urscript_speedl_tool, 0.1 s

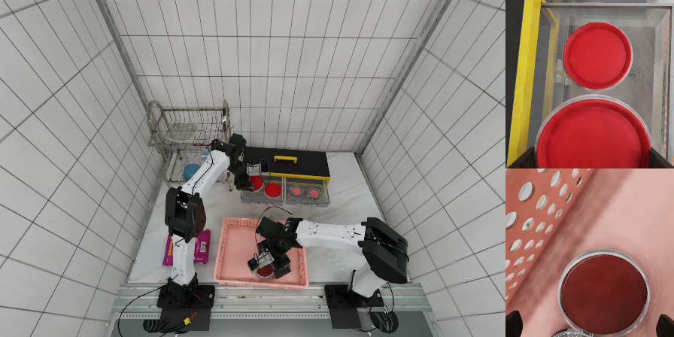R 61 832 220, -29 93 -22, -50 5 86, 91. L 1 703 514, 50 86 6, -2 9 -100, 81. Camera 886, 0 77 64, 100 0 0

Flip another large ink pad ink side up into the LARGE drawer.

speedl(in_tool([-0.001, 0.001, -0.007, -0.02, -0.02, -0.01]), a=5) # right
rq_move(1) # right
speedl(in_tool([0.000, 0.000, 0.000, 0.00, 0.03, 0.03]), a=5) # left
rq_move(60) # left
